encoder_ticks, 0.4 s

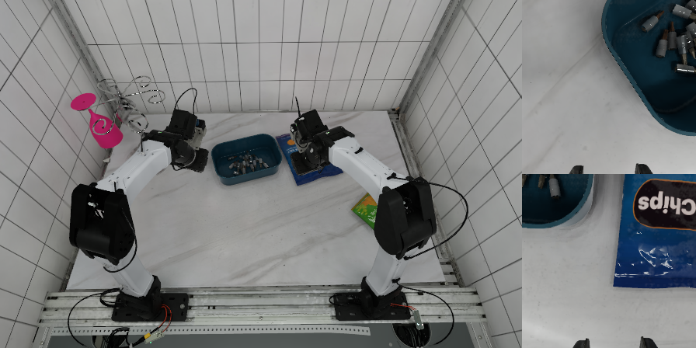R joints 24 101 84 -49 2 4, 382 -130 138, 38 14 -91, 35 -94 0, 28. L joints -15 97 78 -44 0 1, 399 196 138, 44 -11 -89, -27 -96 -1, 28. Camera -175 -3 909, 57 0 -82, 0 -100 -1
2326,3196,3006,1485,2065,2092,28,1879,3154,2936,1548,2046,2054,28

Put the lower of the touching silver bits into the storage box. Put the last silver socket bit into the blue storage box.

2307,3160,2938,1553,2048,2051,28,1879,3169,2936,1557,2044,2044,28
